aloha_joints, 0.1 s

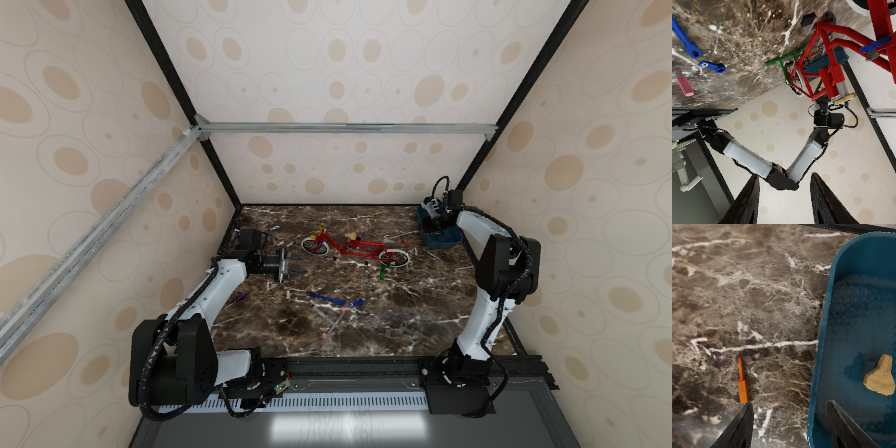R joints -7 119 94 -36 -11 -18, 510 -338 104, 49 13 -86, 24 -97 -2, 54. L joints 0 78 50 -38 63 -86, 275 157 192, 19 -89 -41, 89 -2 45, 36. Camera -55 63 793, 65 -1 -76, -1 -100 1
[0.006, 1.368, 0.876, -0.656, 1.108, -1.509, 0.39, -0.123, 2.071, 1.635, -0.629, -0.192, -0.315, 0.58]

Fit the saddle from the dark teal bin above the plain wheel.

[0.006, 1.368, 0.876, -0.656, 1.108, -1.509, 0.40, -0.183, 2.050, 1.561, -0.508, -0.126, -0.221, 0.59]
